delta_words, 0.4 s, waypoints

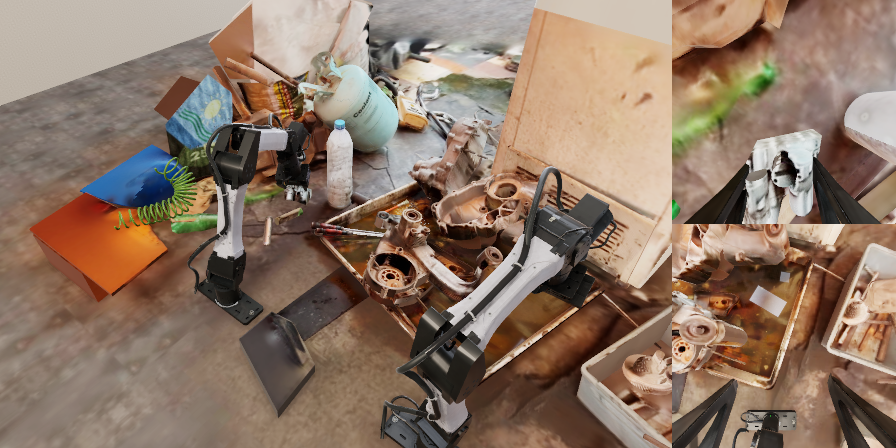R 402 662 565, 30 88 38, 79 0 -61, 92. L -130 898 1179, 9 94 32, 99 -5 -13, 57. Camera 969, 0 67 74, 100 0 0

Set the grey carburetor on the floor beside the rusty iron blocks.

R right 0 L right 7 down 16 away 7 tipaway 1 cw 1 tipright 1 close 41
